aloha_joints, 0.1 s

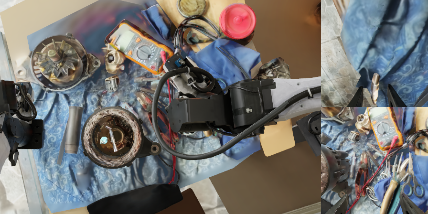R joints 67 100 79 -47 21 53, 210 -51 142, 47 20 -86, 20 -97 -11, 73. L joints -19 108 66 -44 1 10, 322 290 13, 6 -4 -100, -48 -88 0, 34. Camera 85 69 1036, 15 -8 -99, -47 -88 0
[-0.331, 1.891, 1.149, -0.768, 0.024, 0.176, 0.37, 1.171, 1.739, 1.372, -0.817, 0.373, 0.934, 0.80]

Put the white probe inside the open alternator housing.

[-0.331, 1.891, 1.149, -0.768, 0.024, 0.176, 0.37, 1.170, 1.614, 1.179, -0.737, 0.457, 0.883, 0.79]
